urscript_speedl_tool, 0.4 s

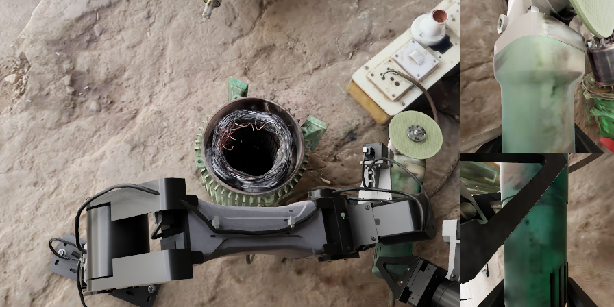R 259 704 34, -46 75 47, 74 62 -26, 57. L 277 720 130, 63 72 28, 77 -63 -13, 61. Camera 815, 0 95 30, 100 0 0

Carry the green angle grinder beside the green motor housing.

speedl(in_tool([0.158, -0.201, -0.030, -0.05, 0.10, 0.09]), a=5) # right
rq_move(212) # right
speedl(in_tool([0.227, 0.096, -0.129, 0.00, -0.10, 0.12]), a=5) # left
rq_move(198) # left
